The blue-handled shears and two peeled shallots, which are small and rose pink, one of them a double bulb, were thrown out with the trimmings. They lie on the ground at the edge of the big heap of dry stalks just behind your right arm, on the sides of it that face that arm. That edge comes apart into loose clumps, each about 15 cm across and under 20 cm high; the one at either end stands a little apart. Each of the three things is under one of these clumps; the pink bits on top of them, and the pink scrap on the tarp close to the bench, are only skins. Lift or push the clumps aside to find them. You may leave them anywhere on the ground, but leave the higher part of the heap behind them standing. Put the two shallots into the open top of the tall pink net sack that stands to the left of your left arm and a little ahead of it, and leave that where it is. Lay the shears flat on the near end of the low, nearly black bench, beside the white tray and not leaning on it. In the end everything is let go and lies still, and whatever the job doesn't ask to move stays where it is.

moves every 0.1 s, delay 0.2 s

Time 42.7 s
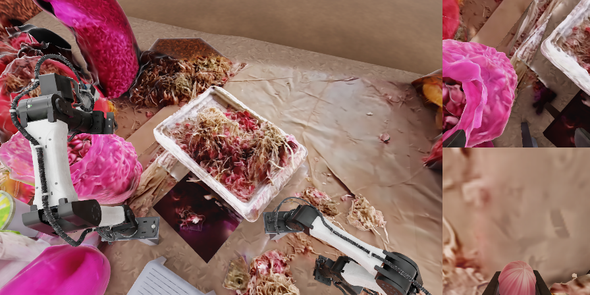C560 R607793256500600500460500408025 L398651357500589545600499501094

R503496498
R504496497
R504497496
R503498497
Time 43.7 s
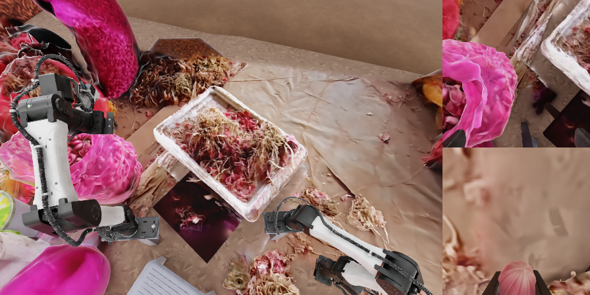C560 R607792256500600500460500408025 L398651357500589545600499501094

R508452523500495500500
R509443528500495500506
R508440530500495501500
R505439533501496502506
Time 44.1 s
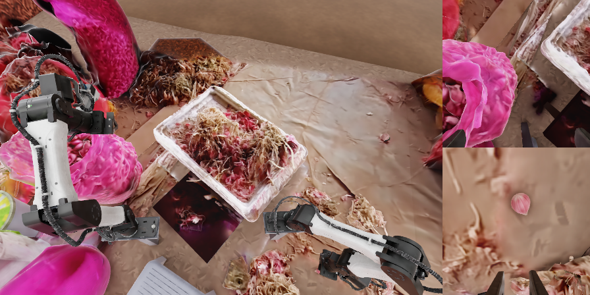C560 R610779261502600499466499406021 L398651357500589545600499501094

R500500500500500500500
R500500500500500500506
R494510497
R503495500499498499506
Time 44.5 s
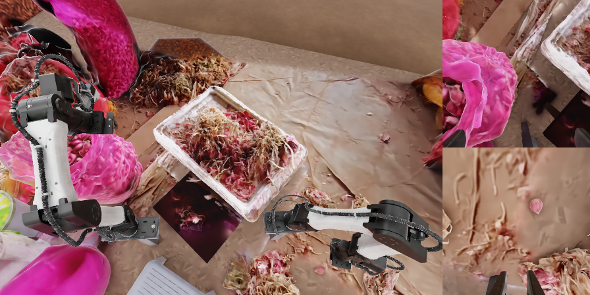C560 R614764268505600497471499404017 L398651357500589545600499501094

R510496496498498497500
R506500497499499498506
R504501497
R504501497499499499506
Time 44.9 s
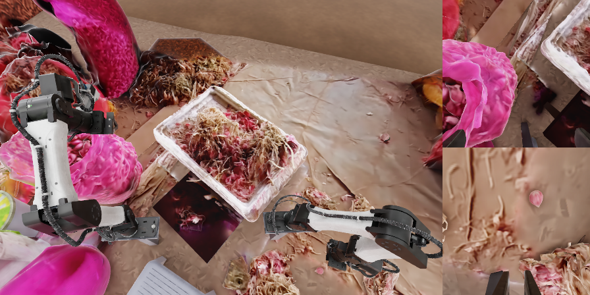C560 R612765268504600498470499405012 L398651357500589545600499501094

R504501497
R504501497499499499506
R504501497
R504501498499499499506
